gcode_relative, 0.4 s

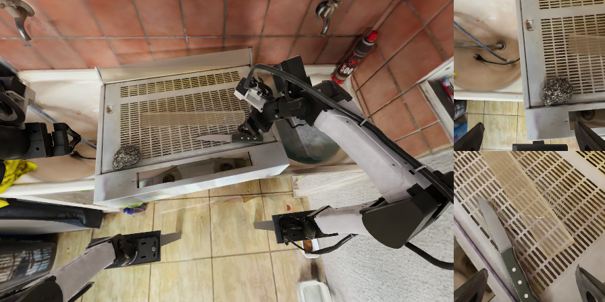R 346 -118 223, 33 49 -80, 80 -60 -4, 87. L 269 358 326, 47 1 -88, 0 -100 -1, 92. Camera 47 9 722, 36 -9 -93, -12 -99 5

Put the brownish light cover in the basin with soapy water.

T1 G91 G1 X33.6 Y77.1 Z-27.2 A3.2 B-1.5 C17.8 S87.0
